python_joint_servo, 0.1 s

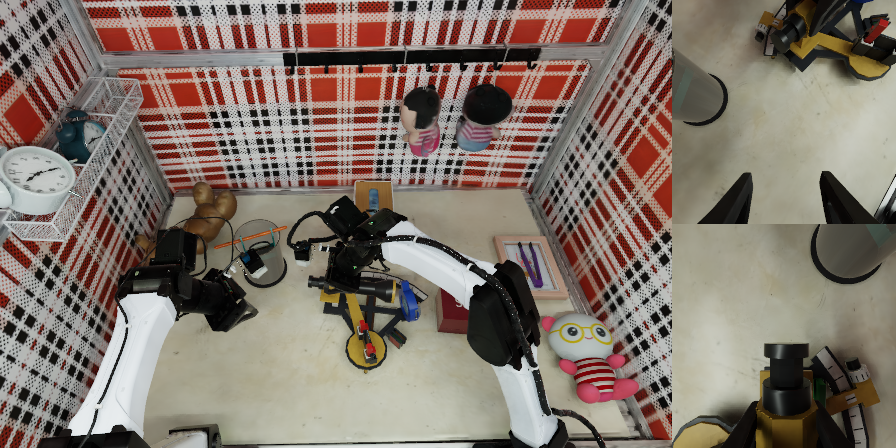R joints 43 124 110 -56 -16 -36, 341 67 133, 6 43 -90, 99 -16 -1, 36. L joints 3 69 61 -62 29 53, 257 235 198, 32 -47 -82, -82 -57 1, 46. Camera -124 52 898, 64 0 -77, -1 -100 -1
right.servo_j([0.747, 2.156, 1.922, -0.985, -0.282, -0.627])
right.gripper.move(0.036)
left.servo_j([0.061, 1.196, 1.063, -1.090, 0.512, 0.928])
left.gripper.move(0.046)

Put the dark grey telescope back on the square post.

right.servo_j([0.740, 2.123, 1.842, -0.936, -0.282, -0.635])
right.gripper.move(0.000)
